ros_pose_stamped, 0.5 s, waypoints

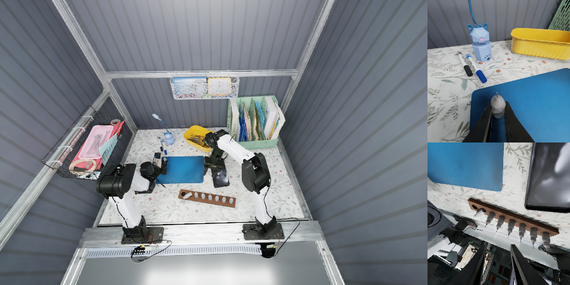R 263 -35 140, -40 35 -85, -7 -93 -35, 38. L 419 259 36, 89 -25 -37, -27 -96 0, 20. Camera -130 -60 892, 63 -1 -77, -3 -100 -1
right_pose: {position: {x: 0.2626, y: -0.0351, z: 0.1400}, orientation: {x: -0.961, y: -0.003, z: 0.207, w: 0.181}}
right_gripper: {position: 0.0384}
left_pose: {position: {x: 0.4194, y: 0.2586, z: 0.0364}, orientation: {x: 0.820, y: -0.113, z: 0.556, w: 0.076}}
left_gripper: {position: 0.0198}

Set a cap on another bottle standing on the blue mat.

right_pose: {position: {x: 0.2356, y: 0.0373, z: 0.1229}, orientation: {x: -0.908, y: -0.388, z: 0.106, w: 0.117}}
right_gripper: {position: 0.0387}
left_pose: {position: {x: 0.4214, y: 0.2576, z: 0.0304}, orientation: {x: 0.818, y: -0.110, z: 0.559, w: 0.074}}
left_gripper: {position: 0.0147}
